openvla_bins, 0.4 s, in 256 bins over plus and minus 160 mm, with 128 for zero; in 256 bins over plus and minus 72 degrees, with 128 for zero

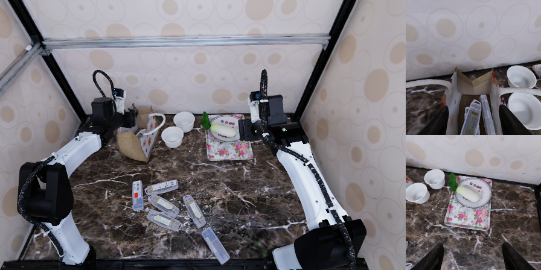R 165 -31 786, -12 -14 98, 98 -15 10, 71. L -306 -95 945, 16 -39 91, 99 12 -12, 60. Camera 882, 0 -65 -76

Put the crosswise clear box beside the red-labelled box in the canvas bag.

128 128 128 128 128 128 194 173 185 88 105 124 163 193
